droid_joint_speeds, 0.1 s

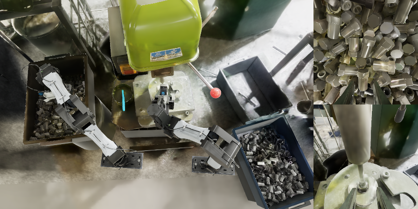R joints 58 94 45 22 56 22, 326 33 171, 97 0 -25, 0 -100 1, 32. L joints 44 124 109 -83 -10 -54, 261 520 101, -21 3 -98, 97 14 -20, 29. Camera -93 14 1183, 32 5 -95, 6 -100 -3

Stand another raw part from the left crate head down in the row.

[-0.07, 0.09, 0.03, 0.08, -0.05, -0.05, 0.66, 0.01, 0.06, 0.00, 0.00, 0.00, -0.01, 0.69]
